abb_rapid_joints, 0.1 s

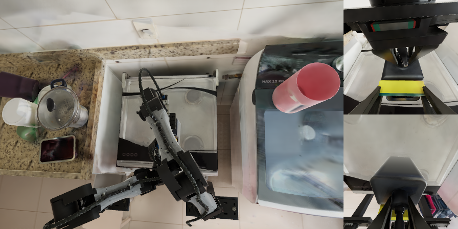R joints 29 117 92 -68 -2 27, 325 -42 76, -6 1 -100, 4 -100 -1, 29. L joints -66 102 37 17 -54 -39, 268 -34 68, 90 -3 -44, -5 -100 -3, 68. Camera 172 -212 937, 23 17 -96, 3 -99 -16
T_ROB_R: MoveAbsJ [29.3,116.9,91.9,-67.6,-2.0,27.1], vmax, fine, tool0;
T_ROB_R: g_MoveTo 28.6;
T_ROB_L: MoveAbsJ [-65.5,101.9,37.4,16.8,-53.7,-39.3], vmax, fine, tool0;
T_ROB_L: g_MoveTo 68.5;

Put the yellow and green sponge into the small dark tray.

T_ROB_R: MoveAbsJ [29.4,116.8,91.9,-67.6,-1.8,27.2], vmax, fine, tool0;
T_ROB_R: g_MoveTo 0.0;
T_ROB_L: MoveAbsJ [-66.4,95.1,39.6,7.9,-55.4,-39.5], vmax, fine, tool0;
T_ROB_L: g_MoveTo 57.6;
